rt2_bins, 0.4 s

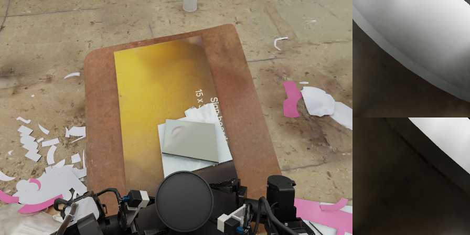R 230 -42 292, 34 89 -29, 71 -5 70, 92. L 209 107 289, 22 -95 -23, -91 -29 29, 92. Camera 21 76 1038, 56 -4 -83, -8 -100 0

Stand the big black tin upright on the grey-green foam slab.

0 132 127 134 130 119 124 1 129 128 137 132 122 126 0
